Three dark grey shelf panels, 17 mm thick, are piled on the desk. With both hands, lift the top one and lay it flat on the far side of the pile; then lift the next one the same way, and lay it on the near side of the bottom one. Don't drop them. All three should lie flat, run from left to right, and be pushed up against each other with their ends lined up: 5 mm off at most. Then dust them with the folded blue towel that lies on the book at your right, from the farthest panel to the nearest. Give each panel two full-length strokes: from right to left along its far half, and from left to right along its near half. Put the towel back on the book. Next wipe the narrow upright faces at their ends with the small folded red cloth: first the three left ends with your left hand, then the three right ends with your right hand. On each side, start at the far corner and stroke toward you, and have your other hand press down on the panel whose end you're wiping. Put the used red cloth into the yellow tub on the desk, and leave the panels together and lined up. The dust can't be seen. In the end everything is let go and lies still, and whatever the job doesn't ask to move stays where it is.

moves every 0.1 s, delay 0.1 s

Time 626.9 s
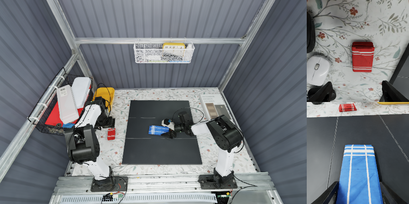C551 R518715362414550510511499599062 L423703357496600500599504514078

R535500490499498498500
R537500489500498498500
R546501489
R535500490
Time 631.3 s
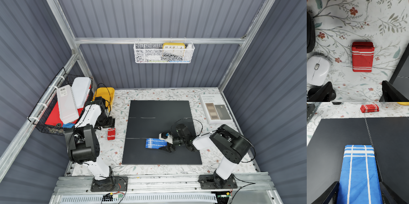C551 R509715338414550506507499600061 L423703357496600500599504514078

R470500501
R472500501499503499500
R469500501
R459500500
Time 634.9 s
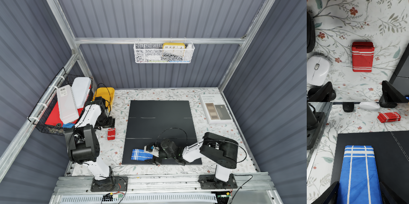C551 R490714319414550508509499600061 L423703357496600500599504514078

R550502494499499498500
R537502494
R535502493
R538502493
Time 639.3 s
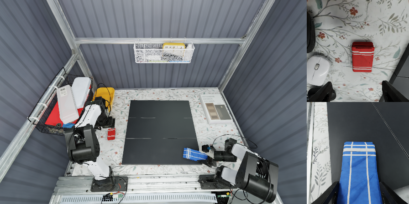C551 R570714318424562520525499597061 L423703357496600500599504514078

R502503498
R502490504
R501477510
R503466518500502499500
R500459524501504503500
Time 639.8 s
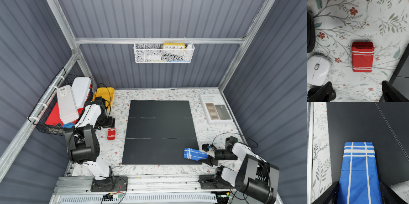C551 R572712320429568518523499597061 L423703357496600500599504514078

R502463531501510507500
R504469536501515510500
R508476540502519511500
R512480546505521511500
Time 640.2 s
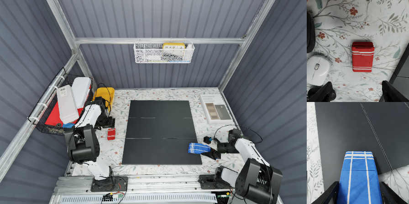C551 R576705327433571522531499595061 L423703357496600500599504514078

R516480553508522511500
R517479557511522510500
R518478559512522510500
R518476559513521510500
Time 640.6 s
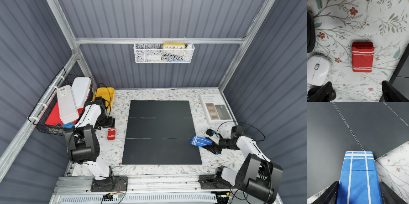C551 R583705338439571535551501586061 L423703357496600500599504514078

R519475560513521509500
R520475561514520508500
R521474561514520508500
R521474560514519507500
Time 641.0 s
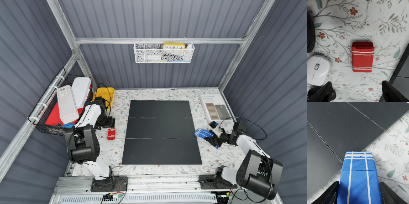C551 R590705350448569550570500571061 L423703357496600500599504514078

R520472561515519506500
R519471561515518506500
R519470561515517506500
R520470561516517505500
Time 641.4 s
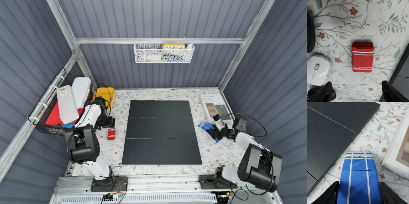C551 R598705363461568562585500553061 L423703357496600500599504514078

R519469561516517504500
R518468561516517504500
R519467561516516504500
R520466561517517503500
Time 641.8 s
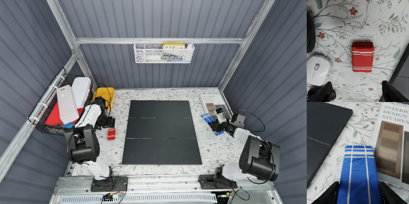C551 R606704376476567571594499533061 L423703357496600500599504514078

R519467560517516503500
R518467559516516503500
R518467559516516503500
R518466559516516503500
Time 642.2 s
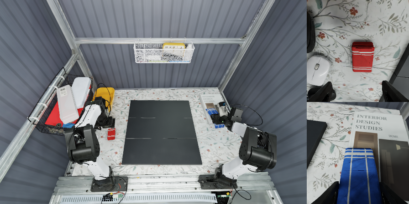C551 R614703389493565576599497511061 L423703357496600500599504514078

R517467558516516502500
R517468558516516502500
R516469558516516503500
R517469557516516503500
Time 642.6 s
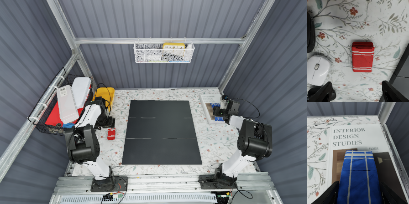C551 R622701402511562577599495489061 L423703357496600500599504514078

R509484544515510503500
R500499531514503502500
R493508521512498502500
R489509519512495502500
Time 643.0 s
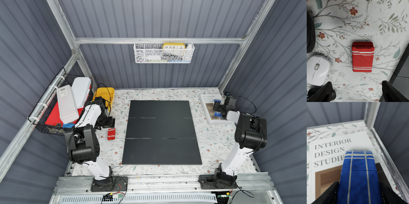C551 R628704410523560576596495474061 L423703357496600500599504514078

R487505518512494502500
R486502519513493502500
R485503515510493503500
R485502512508493503500
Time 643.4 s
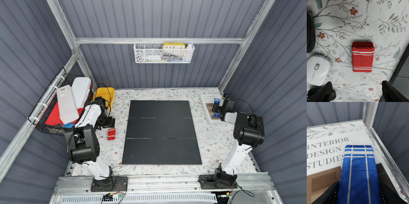C551 R629708411525556579596495472061 L423703357496600500599504514078

R484499510506492503500
R483501509505492503500
R483502508505492504520
R483502508505492503519
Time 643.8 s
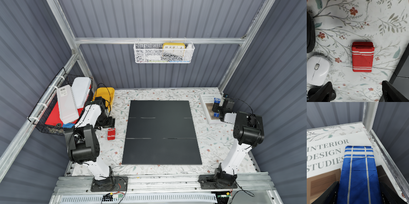C551 R629708412526555580596496472065 L423703357496600500599504514078

R485500508504493503512
R488491510506494502500
R492488509506495502500
R496490507505497501500
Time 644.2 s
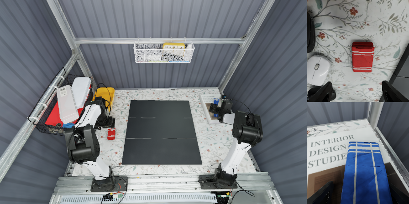C551 R626710413521555581597498476079 L423703357496600500599504514078

R497481501503498501500
R498472494
R499462491
R500452488
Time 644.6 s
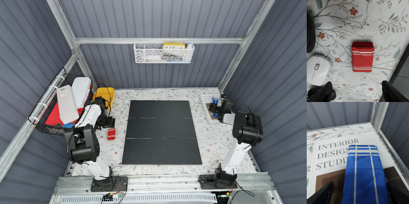C551 R625707413518553583598500479079 L423703357496600500599504514078

R500451488
R501456488
R503471491497502500500
R504481494
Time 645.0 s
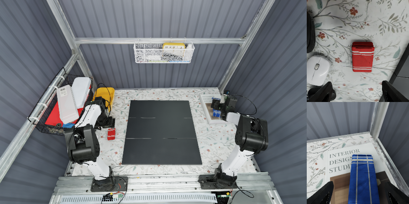C551 R624694411518551584598500480079 L423703357496600500599504514078

R504488496
R504490496
R504488497
R505486498
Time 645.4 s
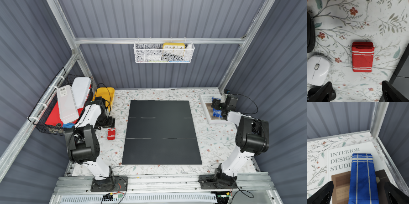C551 R624694410517553583598500480079 L423703357496600500599504514078

R505485499
R505487500502502499500
R504493500
R503500499
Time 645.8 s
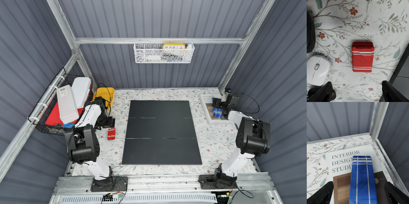C551 R624690410518552584598500480079 L423703357496600500599504514078

R502503499
R501502499
R500502500
hold
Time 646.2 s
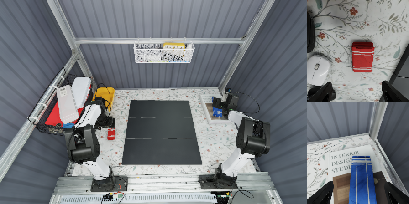C551 R624690410518552583598500479079 L423703357496600500599504514078

R500502500
R500502500
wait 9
L503511500500500498500
L506521501
L507530500500501497500
L507533502500501496500
L505533505501500497500
L504533506
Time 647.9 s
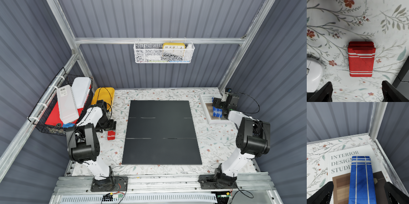C551 R624690410518552583598500479079 L424710356498600498599502514078

L502532506
L502532506
L502523506
L502514506
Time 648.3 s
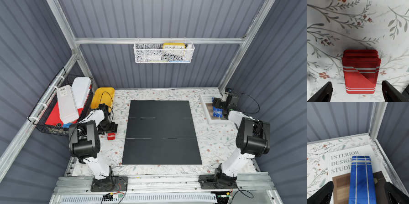C551 R624690410518552583598500479079 L425719356499600498599502514078

L502507505
L502505503
L502505501500501499494
L502505500500501499494
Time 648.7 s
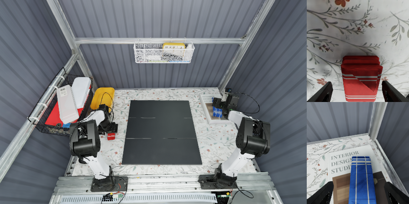C551 R624690410518552583598500479079 L425720357498600500599502514077

R500502499 L502505499499501499488
L502505499499500499488
L502503499499500499488
R500502499 L501501499500500500488
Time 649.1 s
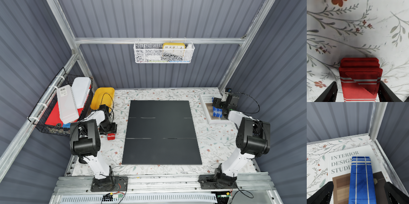C551 R624690410518552584598500479079 L425721357499600499599501514062

L500500500500500500488
L500499500500500500488
L499499500500500500488
L499499500500500500494
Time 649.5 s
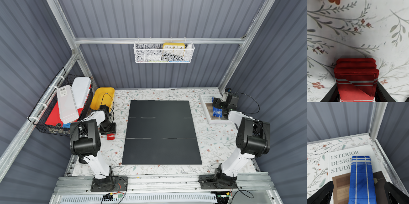C551 R624690410518552583598500479079 L425722357500600499599501514051

L499499500500500500494
R485503501498497499496 L500485500500500500494
R471506501496494499500 L500472501500501500504
R459509501495492499492 L503465511502506502500
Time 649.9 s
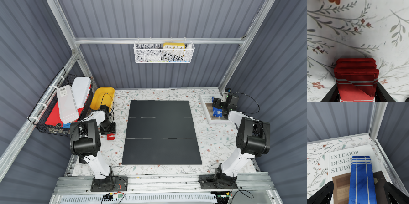C551 R623690410518552583598500479077 L425721357500600499599501514051

R451511500493490499494 L507461521504512504500
R452513497492491499491 L511468527506518505500
R455512496491491498493 L512477529505521506500
R457512496491492498491 L510486530504523508500
